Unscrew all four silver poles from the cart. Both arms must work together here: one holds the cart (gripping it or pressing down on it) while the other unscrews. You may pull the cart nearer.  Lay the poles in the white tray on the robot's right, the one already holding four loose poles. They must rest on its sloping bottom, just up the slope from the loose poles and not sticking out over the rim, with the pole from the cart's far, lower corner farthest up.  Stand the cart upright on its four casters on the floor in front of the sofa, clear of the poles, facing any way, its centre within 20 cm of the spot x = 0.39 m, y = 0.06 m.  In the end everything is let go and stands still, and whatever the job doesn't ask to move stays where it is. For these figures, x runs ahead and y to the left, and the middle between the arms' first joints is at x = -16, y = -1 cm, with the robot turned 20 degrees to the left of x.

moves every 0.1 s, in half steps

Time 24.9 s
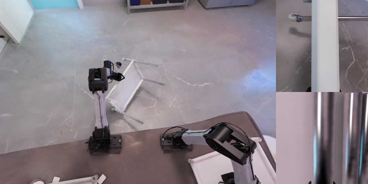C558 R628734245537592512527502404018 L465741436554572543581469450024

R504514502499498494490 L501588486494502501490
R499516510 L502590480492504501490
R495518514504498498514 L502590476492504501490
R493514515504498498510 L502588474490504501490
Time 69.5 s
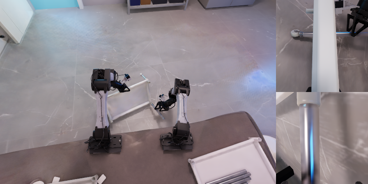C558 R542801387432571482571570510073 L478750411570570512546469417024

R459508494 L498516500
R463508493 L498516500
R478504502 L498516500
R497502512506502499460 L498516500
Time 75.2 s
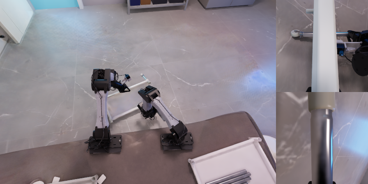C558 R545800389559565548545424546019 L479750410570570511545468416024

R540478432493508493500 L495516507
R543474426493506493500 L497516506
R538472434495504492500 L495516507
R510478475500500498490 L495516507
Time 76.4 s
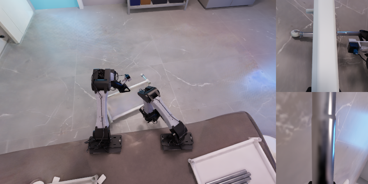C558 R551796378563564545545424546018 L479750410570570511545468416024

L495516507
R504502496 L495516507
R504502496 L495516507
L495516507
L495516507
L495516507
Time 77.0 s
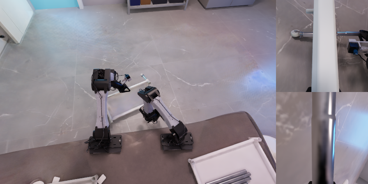C558 R551796378563564545544424547018 L479750410570570511545468416024

L495516507
L495516507
L495516507
R512484501498502504490 L498496504502498502490
R522466502497504510490 L500476500500500500490
R543422508492506525490 L500476500
R554390521494510539490 L500478500
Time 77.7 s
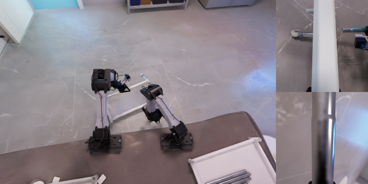C558 R558788375562568539548428550018 L479750410570570511545468416024

R561366530495512553490 L500478500
R558362537499508558490 L500478500
R555366529500504562490 L500478500
R556370515496500563490 L500478500
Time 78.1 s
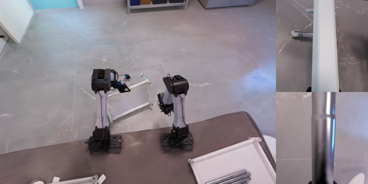C558 R573763377547582533571443541018 L479750410570570511545468416024

R554370501496496563490 L500480500
R555372485494494563490 L500482500
R553380461494494561490 L500458500
R551386447494496563490 L500434500
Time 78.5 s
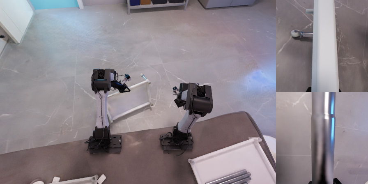C558 R588739377528590534587461532018 L479750410570570511545468416024

R553390439500504560490 L506408501
R556390434506510560490 L510380503500496500490
R559398420509520553490 L539372508500484498490
R560406412513526549490 L564370516500474496490
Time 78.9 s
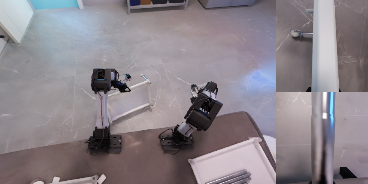C558 R605722364513593533597481515018 L481746408568572510547467418024

R561416400516536543490 L587384530501464494490
R565424396519542536490 L596402541505456491490
R564436386521550526490 L595412551507452491490
R563444382522556518490 L590412560509446491490
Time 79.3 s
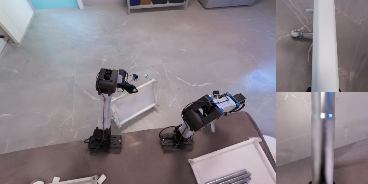C558 R620712342510594533598495483018 L496745404566574514558462428024

R554458374519562510490 L587404572511444491490
R550464369518566504490 L588400578515444493490
R535468360516568499490 L589400574515442491490
R525470355516572495490 L589402570513442491490
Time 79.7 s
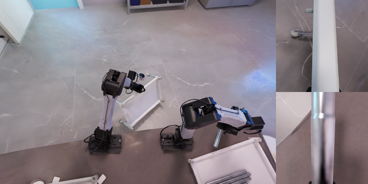C558 R628709315520593529583499444018 L511745407560576526572463441024

R502472353513576493490 L589404568513442489490
R486478353511576493490 L589406570513440489490
R464492357512576495490 L589408574513440489490
R454504358512576495490 L592410578515440487490
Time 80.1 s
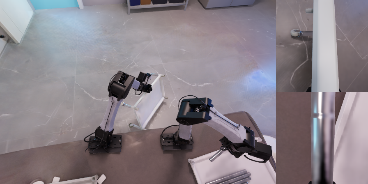C558 R624707286533593517550498414018 L525744408552578536583464457024

R468544370512560495490 L594414578515440485490
R489576381509542493490 L591416576515440485490
R521606400507518489490 L577430571515444485490
R544618408505504486490 L562442566515450487490
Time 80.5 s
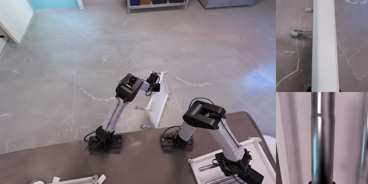C558 R617722267531594512525505403018 L540744411544577545590465473024

R552594433500496480490 L532452559513462487490
R550568451496494476490 L511456555513470489490
R544528474496494476490 L501450548513476489490
R535506487498496480490 L498446546513480489490
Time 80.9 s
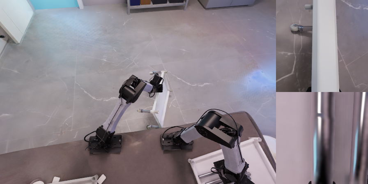C558 R620734260533594511527502404018 L543747411541577548591464479024

R529496493500498482490 L500438546513482489490
R522498498503498486490 L502432548515484489490
R518498502505498487490 L504428548515484489490
R516498504507498489490 L504428548515484489490
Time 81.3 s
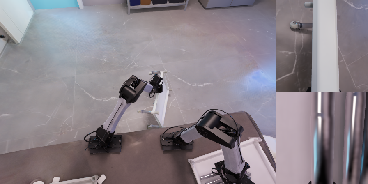C558 R622733259536593510527500404018 L543748411540578549591464482024

R513500505507498491490 L504430546515486489490
R509500505505498493490 L506432542515490489490
R506500501 L512434537515496489490
R504498500 L517438529515500489490
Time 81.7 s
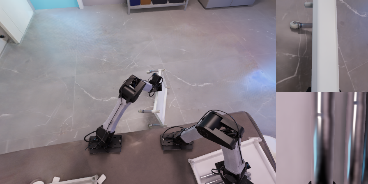C558 R623733260539591513528501404018 L540747415537577552592464487024

L520444520513502491490
L519450512511502491490
L519458510509504493490
L515472507508504495490
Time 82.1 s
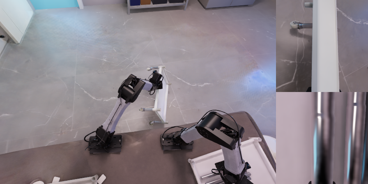C558 R624733260539591513528501404018 L542741417539573556591462486024

L508488503
L504504498
L499510494
L499510494
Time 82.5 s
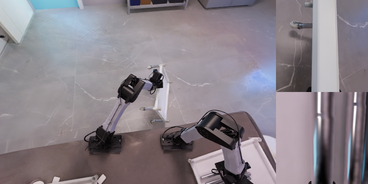C558 R624733260539591513528501404018 L543739418540572557591461485024

L497510494
L497510494
L497510494
L497510494
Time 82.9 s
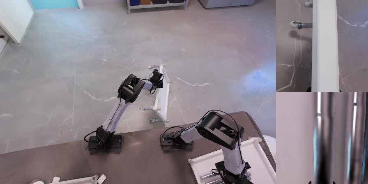C558 R624733260539591513528501404018 L543739418541572557591461484024

L498510496
L498510496
L498510496
R500500498500502500514 L498520496
R500500498500502500511 L496532496
R500480498500500500508 L496548496
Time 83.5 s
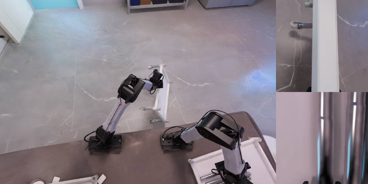C558 R623733260539591513528501404029 L543739418541572557591461484024

R500462500 L496566496
R494422521500500500510 L490582497498500498490
R486386543498500498510 L480596498495500494490
R475370573498500500521 L448584503490500483490
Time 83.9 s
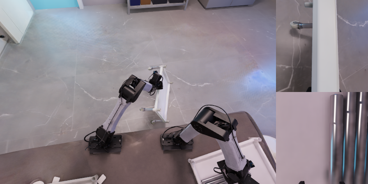C558 R623722261541590511528499404042 L543744418543570557590459483024

R469374595502502502515 L417568510487500471490
R466410590507502507514 L387558519486498461490
R465440574509506509507 L379556521486498455490
R474470543509506511500 L387558515486502453490
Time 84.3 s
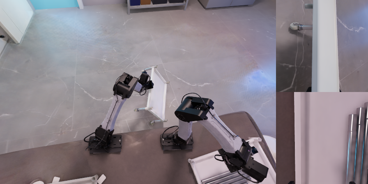C558 R620707273542590511530498405059 L525749424553565555581442490024

R482486524507506507500 L400560507489506451490
R491492511503506506500 L414568500489510447490
R497492506 L421574493489512445490
R498492504 L425578493489512443490
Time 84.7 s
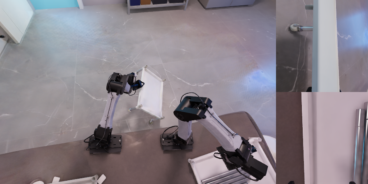C558 R618707275539591513528502404059 L508756429566552553564423495024

R500490502 L429584491489514443490
R502490502 L435592488487514445490
R502490500 L436596484487514447490
R502494500 L450594477488512459490
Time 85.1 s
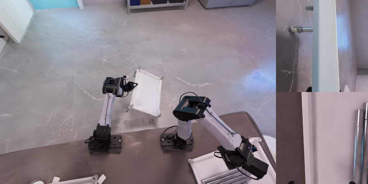C558 R618705275539591512527501404059 L495766434579534552541409497024

L461592472489512471490
L471590469491510485490
L473592468493510493490
L475600466494508499490
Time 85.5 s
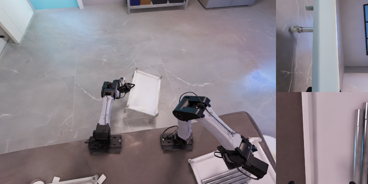C558 R618705275539591512527501404059 L490772436583526549530405498024

L469610465494506503490
L460620464494504505490
L456628462495502509490
L460628460495500511490
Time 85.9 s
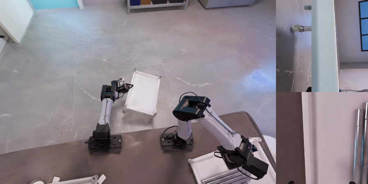C558 R618705275539591512527501404059 L487777438586521546526403496024

L464626457493498513490
L472616454493496513490
L480608454493496515490
L481604452493494515490
